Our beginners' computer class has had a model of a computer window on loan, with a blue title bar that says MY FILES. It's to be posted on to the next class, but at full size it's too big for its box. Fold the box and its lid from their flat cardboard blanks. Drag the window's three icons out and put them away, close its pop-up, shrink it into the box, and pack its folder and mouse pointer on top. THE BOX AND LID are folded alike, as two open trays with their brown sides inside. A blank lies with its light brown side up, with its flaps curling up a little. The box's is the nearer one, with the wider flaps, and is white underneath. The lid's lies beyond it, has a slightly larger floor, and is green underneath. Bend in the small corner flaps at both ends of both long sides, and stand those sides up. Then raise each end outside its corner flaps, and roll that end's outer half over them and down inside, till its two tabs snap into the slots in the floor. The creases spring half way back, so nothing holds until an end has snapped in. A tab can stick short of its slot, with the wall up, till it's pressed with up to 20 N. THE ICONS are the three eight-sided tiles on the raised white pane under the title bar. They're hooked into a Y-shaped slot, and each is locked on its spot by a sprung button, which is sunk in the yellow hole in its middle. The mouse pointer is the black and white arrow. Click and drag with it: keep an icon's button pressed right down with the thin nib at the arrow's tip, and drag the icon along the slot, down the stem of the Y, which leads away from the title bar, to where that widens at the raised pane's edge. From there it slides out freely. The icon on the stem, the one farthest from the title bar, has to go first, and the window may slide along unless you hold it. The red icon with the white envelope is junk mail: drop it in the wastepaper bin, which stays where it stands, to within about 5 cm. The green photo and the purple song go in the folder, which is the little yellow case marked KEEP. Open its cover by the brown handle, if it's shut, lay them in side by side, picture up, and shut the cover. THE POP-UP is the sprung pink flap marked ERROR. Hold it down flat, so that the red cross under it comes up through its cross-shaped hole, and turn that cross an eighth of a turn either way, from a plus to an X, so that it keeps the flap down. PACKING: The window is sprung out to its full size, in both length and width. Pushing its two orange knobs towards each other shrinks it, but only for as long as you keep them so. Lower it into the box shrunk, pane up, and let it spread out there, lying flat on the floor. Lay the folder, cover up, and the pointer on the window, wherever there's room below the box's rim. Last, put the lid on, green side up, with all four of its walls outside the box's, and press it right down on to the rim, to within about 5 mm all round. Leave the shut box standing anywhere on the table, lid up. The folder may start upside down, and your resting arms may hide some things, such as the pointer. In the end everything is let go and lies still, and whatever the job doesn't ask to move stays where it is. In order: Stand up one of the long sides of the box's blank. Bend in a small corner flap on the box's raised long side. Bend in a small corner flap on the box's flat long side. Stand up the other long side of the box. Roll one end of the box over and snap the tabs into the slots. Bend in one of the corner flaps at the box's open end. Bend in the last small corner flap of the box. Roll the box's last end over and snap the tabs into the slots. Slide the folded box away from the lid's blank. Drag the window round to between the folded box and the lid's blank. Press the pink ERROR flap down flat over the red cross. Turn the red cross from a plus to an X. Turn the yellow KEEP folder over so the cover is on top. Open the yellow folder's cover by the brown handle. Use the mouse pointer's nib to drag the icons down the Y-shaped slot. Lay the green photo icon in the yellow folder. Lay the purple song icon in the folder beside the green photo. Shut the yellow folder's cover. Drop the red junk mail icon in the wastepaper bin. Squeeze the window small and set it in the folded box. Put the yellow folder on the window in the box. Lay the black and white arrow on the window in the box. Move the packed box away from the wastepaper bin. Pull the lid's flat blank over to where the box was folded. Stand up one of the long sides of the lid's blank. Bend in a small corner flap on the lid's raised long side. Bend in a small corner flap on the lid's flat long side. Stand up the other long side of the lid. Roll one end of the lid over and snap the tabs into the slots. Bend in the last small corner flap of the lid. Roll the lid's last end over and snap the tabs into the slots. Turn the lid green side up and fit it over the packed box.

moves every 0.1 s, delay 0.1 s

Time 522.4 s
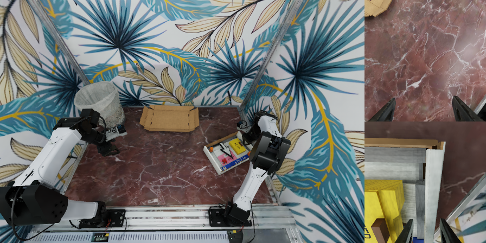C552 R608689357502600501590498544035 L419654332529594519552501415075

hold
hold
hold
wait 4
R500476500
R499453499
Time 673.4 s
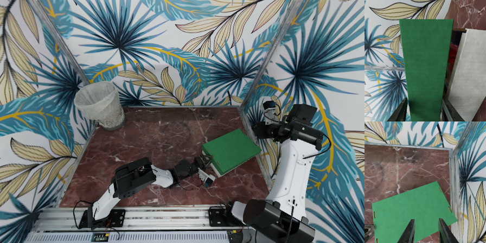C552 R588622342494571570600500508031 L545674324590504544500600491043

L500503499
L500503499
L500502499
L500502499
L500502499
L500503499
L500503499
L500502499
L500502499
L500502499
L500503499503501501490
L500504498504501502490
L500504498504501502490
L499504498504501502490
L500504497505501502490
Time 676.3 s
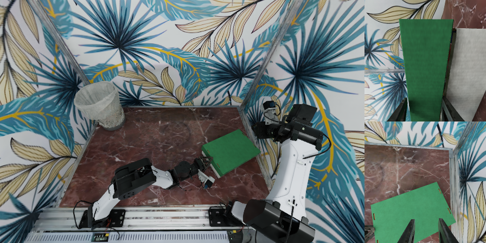C552 R588622342494571570600500508031 L544675322590505544496600497043

L500503500
L500503500
L500503500
L500503500
L500503500
L500503500
L500502500
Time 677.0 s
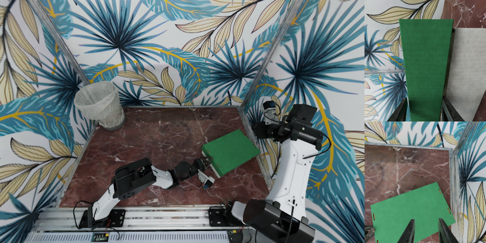C552 R588622342494571570600500508031 L544675322590505543495600498043

L500504500501501498490
L499505500
L499505499
L498505499500500497490
L498505499
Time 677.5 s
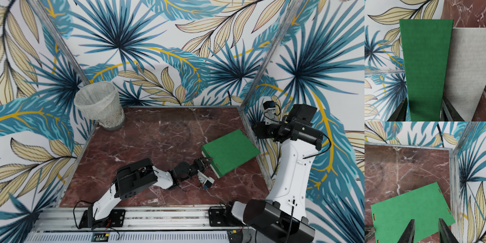C552 R588622342494571570600500508031 L544676322590503543496600500043

L498505500
L499504500
L499505500
L499505500
L498506500499500498490
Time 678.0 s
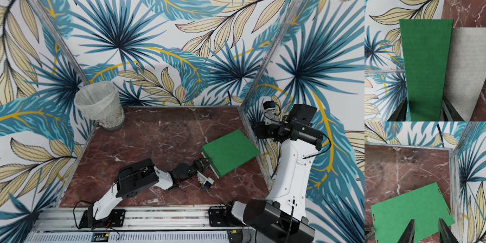C552 R588622342494571570600500508031 L543677322590502543498600501043

L499505500
L499505500
L499503501
L499503501
L500503501
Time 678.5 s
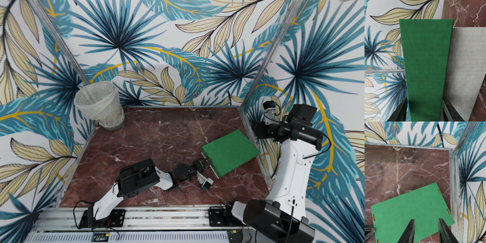C552 R588622342494571570600500508031 L543678322590501543499600501043

L500503501
L500503501
L500503501
L500503501
L500503501
L500502501
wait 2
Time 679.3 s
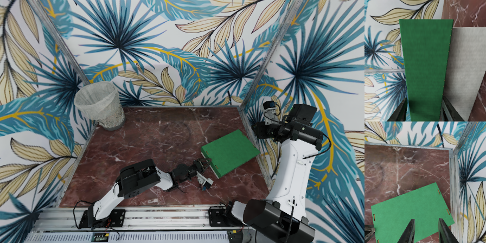C552 R588622342494571570600500508031 L543678322590500543499600501043

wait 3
L500503501
L500504501
L500505501500500500490
L500506502
L500507502500500500490
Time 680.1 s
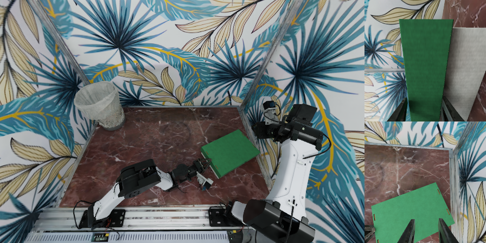C552 R588622342494571570600500508031 L543679322590499543500600501043

L500507502
L500506502
L500504502
L500504502
L500504503
